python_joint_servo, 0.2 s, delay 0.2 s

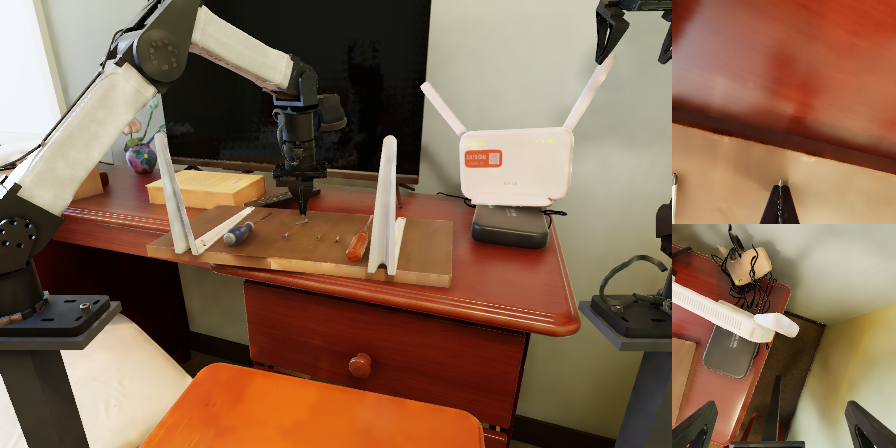R joints -12 78 97 -84 -5 -11, 278 -447 310, 45 0 -89, -1 -100 0, 95. L joints -42 136 114 -64 -3 -45, 359 87 34, 9 -1 -100, 4 -100 1, 2. Camera -408 1 289, 94 2 -35, 2 -100 -1
right.servo_j([-0.217, 1.355, 1.699, -1.458, -0.093, -0.192])
right.gripper.move(0.095)
left.servo_j([-0.736, 2.371, 1.985, -1.114, -0.055, -0.780])
left.gripper.move(0.002)

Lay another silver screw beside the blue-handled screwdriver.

left.servo_j([-0.752, 2.259, 1.997, -1.249, -0.053, -0.726])
left.gripper.move(0.000)
